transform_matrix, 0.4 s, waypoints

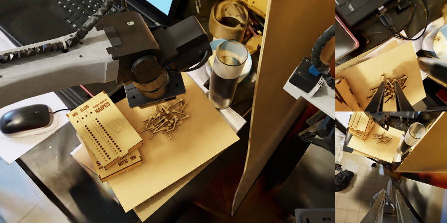R 114 -264 220, 29 40 -87, 82 -58 0, 24. L 245 -36 89, 26 -9 -96, 22 -96 15, 21. Camera -106 -52 748, 43 0 -90, 0 -100 0
right matrix: 0.502 0.816 0.287 0.114 0.710 -0.578 0.402 -0.264 0.494 0.002 -0.869 0.220; gripper: 0.024
left matrix: 0.941 0.216 0.260 0.245 0.247 -0.964 -0.094 -0.036 0.230 0.153 -0.961 0.089; gripper: 0.021

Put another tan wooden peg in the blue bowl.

right matrix: 0.502 0.816 0.287 0.114 0.710 -0.578 0.402 -0.265 0.494 0.002 -0.870 0.220
left matrix: 0.933 0.222 0.283 0.249 0.246 -0.968 -0.052 -0.026 0.262 0.118 -0.958 0.093; gripper: 0.022
